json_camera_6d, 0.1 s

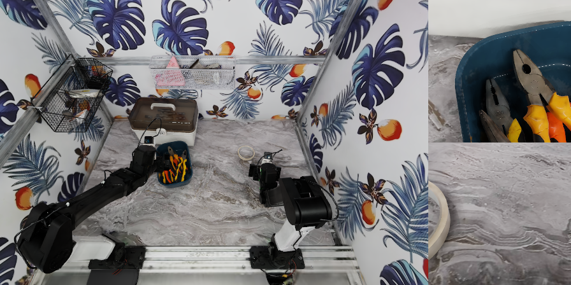R 241 114 970, 14 -41 90, 99 9 -11, 93. L -258 67 880, 0 -26 97, 100 0 0, 93. Camera 882, 0 -62 -79
{"right": {"position": [0.241, 0.114, 0.970], "rotation": [0.038, -0.906, -0.422, 0.990, 0.092, -0.108], "gripper": 0.093}, "left": {"position": [-0.258, 0.067, 0.880], "rotation": [-0.004, -0.966, -0.259, 1.000, -0.005, 0.002], "gripper": 0.093}}

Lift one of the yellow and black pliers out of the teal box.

{"right": {"position": [0.241, 0.114, 0.970], "rotation": [0.038, -0.906, -0.422, 0.990, 0.092, -0.108], "gripper": 0.093}, "left": {"position": [-0.227, 0.077, 0.870], "rotation": [-0.056, -0.994, -0.094, 0.998, -0.056, -0.001], "gripper": 0.093}}
